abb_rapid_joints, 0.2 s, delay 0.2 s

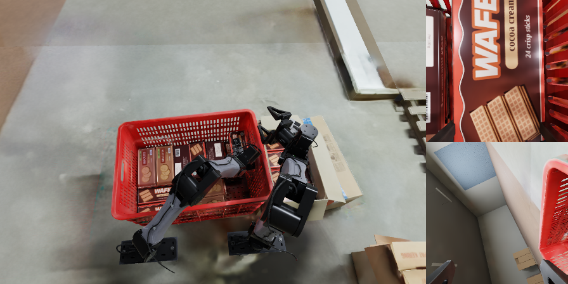R joints -31 89 44 32 -58 100, 409 -272 523, 87 47 -11, -28 30 -91, 91. L joints -53 141 90 -12 -16 -53, 362 -198 235, 49 -19 -85, 1 -98 22, 77. Camera -86 -44 1294, 47 -2 -88, -7 -100 -1
T_ROB_R: MoveAbsJ [-30.8,89.5,43.6,32.2,-58.5,100.3], vmax, fine, tool0;
T_ROB_R: g_MoveTo 91.5;
T_ROB_L: MoveAbsJ [-52.6,140.9,90.4,-11.6,-15.6,-53.3], vmax, fine, tool0;
T_ROB_L: g_MoveTo 76.6;

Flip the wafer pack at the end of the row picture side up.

T_ROB_R: g_MoveTo 92.0;
T_ROB_L: MoveAbsJ [-52.9,143.8,90.8,-15.4,-20.0,-53.2], vmax, fine, tool0;
T_ROB_L: g_MoveTo 70.6;
